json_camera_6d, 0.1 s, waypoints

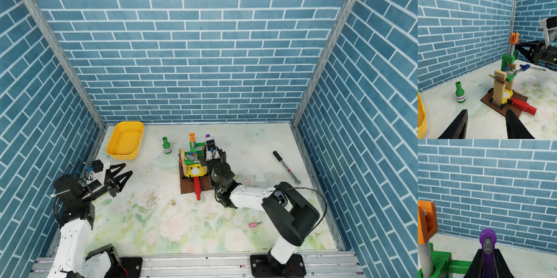R 0 12 839, -19 -82 53, 98 -21 3, 13. L -306 114 761, 69 -51 51, 72 52 -46, 45. Camera 914, 0 -64 -77
{"right": {"position": [0.000, 0.012, 0.839], "rotation": [-0.086, -0.528, -0.845, 0.978, -0.207, 0.030], "gripper": 0.013}, "left": {"position": [-0.306, 0.114, 0.761], "rotation": [0.033, -0.683, -0.730, 0.719, 0.524, -0.457], "gripper": 0.045}}

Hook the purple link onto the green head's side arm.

{"right": {"position": [-0.001, 0.013, 0.840], "rotation": [-0.141, -0.526, -0.838, 0.972, -0.236, -0.015], "gripper": 0.000}, "left": {"position": [-0.305, 0.113, 0.761], "rotation": [0.033, -0.684, -0.729, 0.717, 0.524, -0.460], "gripper": 0.045}}
